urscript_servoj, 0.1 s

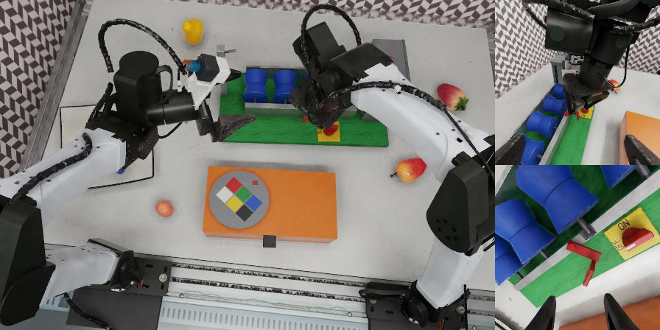R joints 35 116 98 -57 2 71, 369 -50 110, 22 12 -97, -56 -79 -23, 45. L joints -14 79 39 22 52 14, 321 86 230, 37 -91 -18, -93 -38 1, 88. Camera -11 50 799, 33 2 -94, 10 -99 1
servoj([0.6170, 2.0269, 1.7056, -1.0006, 0.0300, 1.2328]) # right
rq_move(131) # right
servoj([-0.2446, 1.3749, 0.6779, 0.3812, 0.9110, 0.2530]) # left
rq_move(12) # left

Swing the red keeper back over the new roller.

servoj([0.6138, 2.0366, 1.7086, -1.0071, 0.0269, 1.2340]) # right
rq_move(134) # right
rq_move(11) # left
